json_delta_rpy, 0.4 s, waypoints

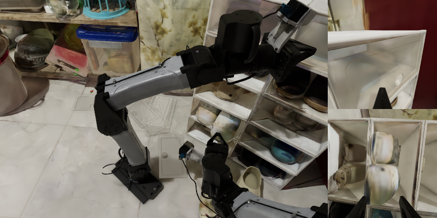R 229 139 171, 88 45 -15, 13 8 99, 50. L 320 37 527, 77 -63 5, -63 -77 0, 0. Camera -196 5 786, 50 45 -74, 67 -74 0

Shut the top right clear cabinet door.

{"right": {"grip": 0.52}, "left": {"position": {"x": 1.7, "y": 4.4, "z": -14.1}, "rotation": {"roll": 2.7, "pitch": 3.3, "yaw": 0.6}}}
